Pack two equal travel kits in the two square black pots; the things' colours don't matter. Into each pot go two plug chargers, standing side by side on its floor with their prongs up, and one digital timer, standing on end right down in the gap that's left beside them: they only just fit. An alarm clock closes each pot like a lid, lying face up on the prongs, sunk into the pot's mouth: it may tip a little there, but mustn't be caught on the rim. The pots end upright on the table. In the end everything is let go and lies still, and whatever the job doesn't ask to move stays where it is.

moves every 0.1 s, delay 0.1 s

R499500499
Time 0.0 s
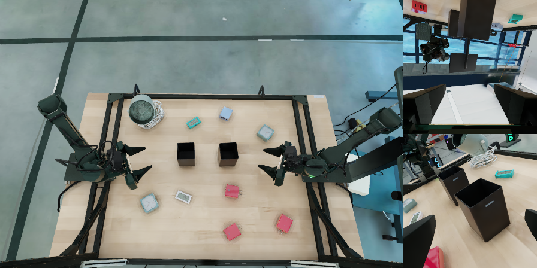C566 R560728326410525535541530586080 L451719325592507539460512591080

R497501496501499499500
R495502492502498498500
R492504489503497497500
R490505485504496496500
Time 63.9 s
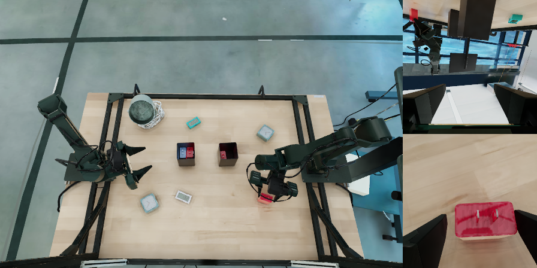C566 R568754293479578441405499532059 L451719325592507540460512591080

R500495501518500494500
R499496502518501494500
R499496501518501495500
R500496501518501494500
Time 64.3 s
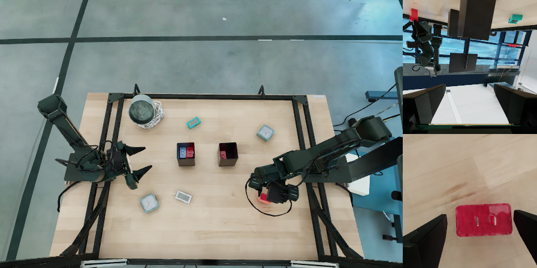C566 R568752293486592463405499532059 L451719325592507540460512591080

R499495501519500494500
R500495501518500494500
R500495501518500495500
R500495501518501495500
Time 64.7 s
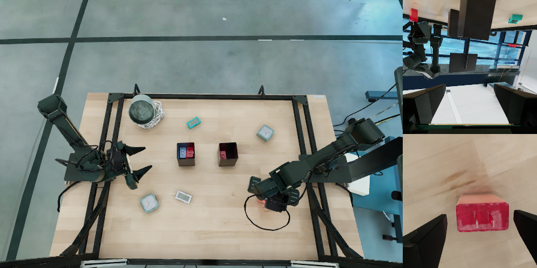C566 R568750294494599487405499531059 L451719325592507540460512591080

R499496501511501497460
R500499501504500499460
R500500500500500500460
R500501500500500500472
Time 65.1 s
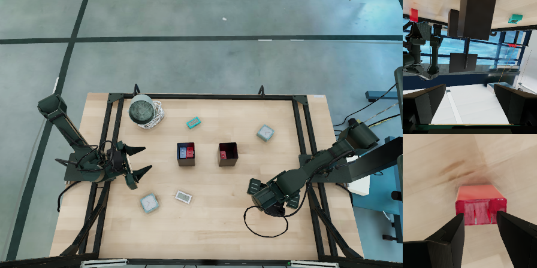C566 R568748294498600500405498532022 L451719325592507540460512591080

R499500499500500500484
R500500499500500500486
R500500499500500500486
R500500500500500500486
R500494500
R500488500
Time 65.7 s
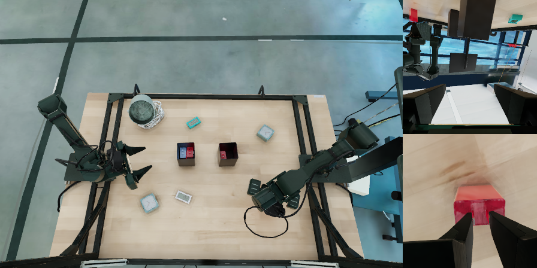C566 R568748294498600500405498531015 L451719325592507540460512591080

R500490500
R500497501
hold
hold
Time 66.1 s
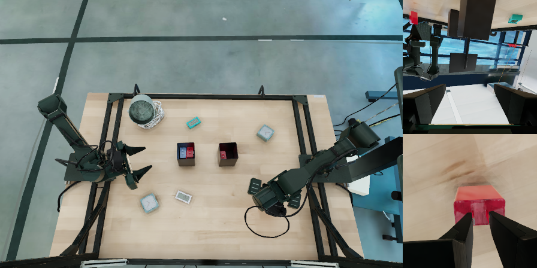C566 R568746294498600500405498531015 L451719325592507540460512591080

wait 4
R497498501500502501490
R489492504500507501490
R478484508499513501490
R469477514499519502490
R462472522498525503490
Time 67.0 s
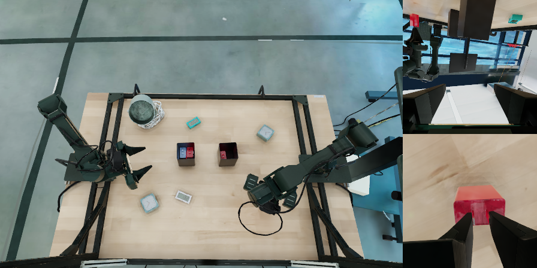C566 R562741296497600500410497543015 L451719325592507540460512591080

R459468529498529503490
R458464537498532503490
R461462543498533503490
R465462548498534503490
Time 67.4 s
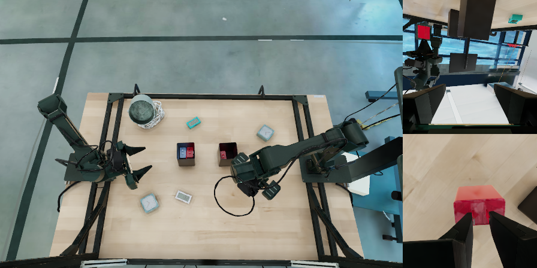C566 R547729308492600500435495576015 L451719325592507540460512591080

R471463551497533504490
R478466550498531504490
R485471547498527503490
R491476540498523502490
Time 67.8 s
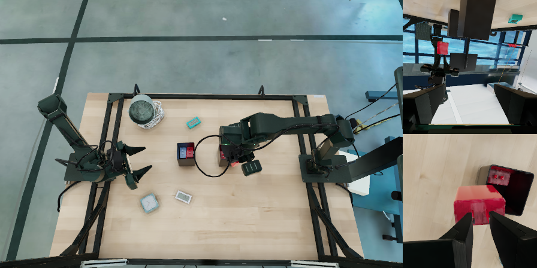C566 R536715328487599502474495597015 L451719325592507540460512591080

R495482531499517502490
R498490518500510501490
R499496507500504501490
hold
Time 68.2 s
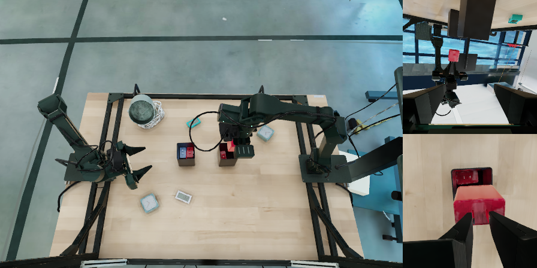C566 R534709338486599504495495600015 L451719325592507540460512591080

hold
hold
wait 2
R500506500499500498490
R501512499499500496490
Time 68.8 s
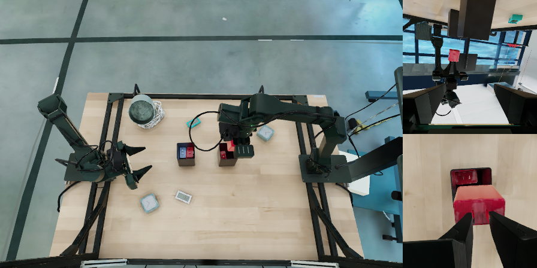C566 R534709338486599504495495600015 L451719325592507540460512591080

R501515500499500495490
R500515499500500495490
R500515500500500495490
R501516500499500495490
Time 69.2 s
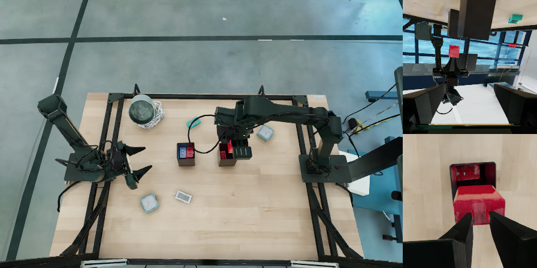C566 R535714338492600503495497600015 L451719325592507540460512591080

R501515500499500495490
R501515500499499494490
R500514499499500497490
R501515500
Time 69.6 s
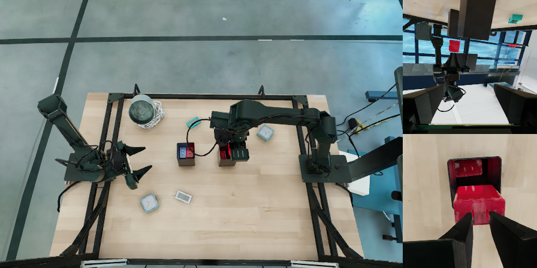C566 R535720338499600502495498600015 L451719325592507540460512591080

R501515499
R501515500
R500509500
R500509499
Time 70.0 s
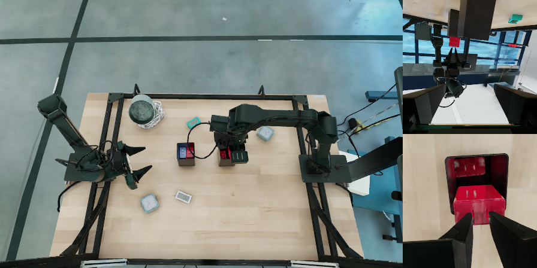C566 R535726338500600502495498600015 L451719325592507540460512591080

R501512497
R502515497
R501514497
R501509499
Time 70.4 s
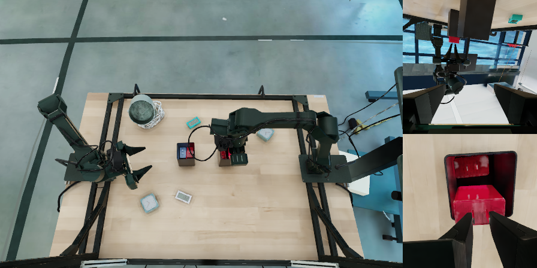C566 R536731338500600502495498600015 L451719325592507540460512591080

R500509499
R500512500
R500515499
R499515499
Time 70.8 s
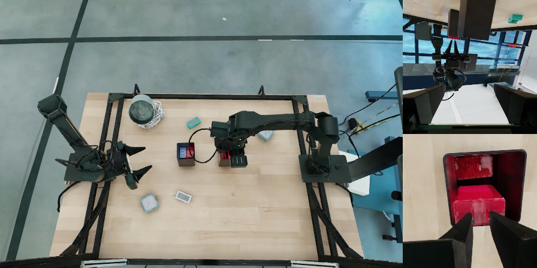C566 R536735337499600502495498600015 L451719325592507540460512591080

R499509499
R499510499
R499513500
R499515500
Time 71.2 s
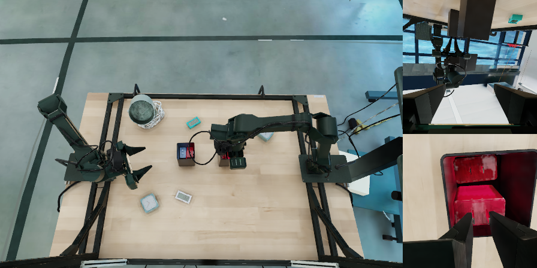C566 R536740337499600502495498600015 L451719325592507540460512591080

R499514500
R499511499
R500507500
R500506500
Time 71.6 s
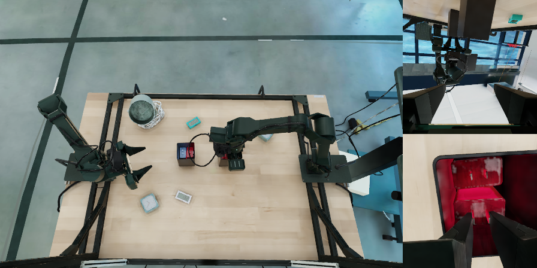C566 R536745337499600502495498600015 L451719325592507540460512591080

R500506501
R500503500
R500501500500500500514
R500501500500500500505
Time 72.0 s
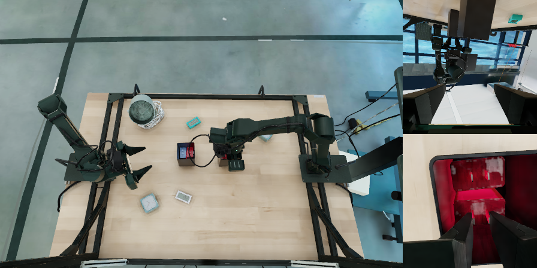C566 R536746337499600502495498600015 L451719325592507540460512591080

hold
hold
hold
hold
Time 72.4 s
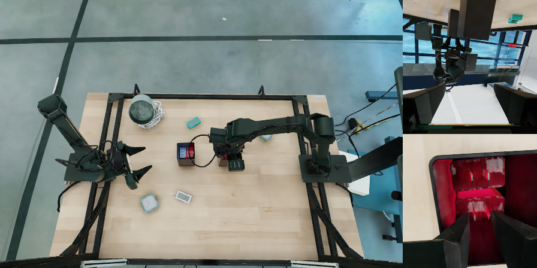C566 R536746337499600502495498600020 L451719325592507540460512591080

hold
R500494500
R501489500
R500486500
R500485500
R499485500
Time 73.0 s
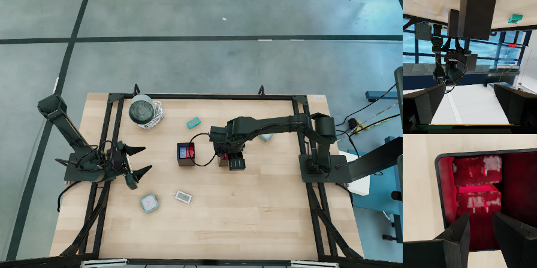C566 R536743337500600502495498600020 L451719325592507540460512591080

R500485500
R500485500500500500536
R500485500500500500536
R499484500500500501525
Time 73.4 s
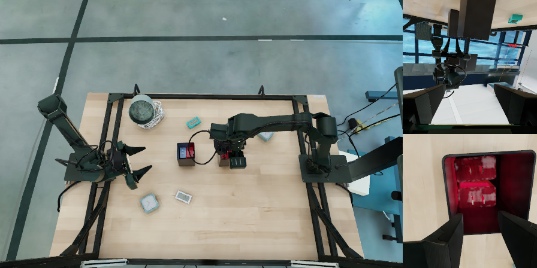C566 R536737337500600502495498600040 L451719325592507540460512591080

R500484500500500501506
R500484500
R500484500
R500484499
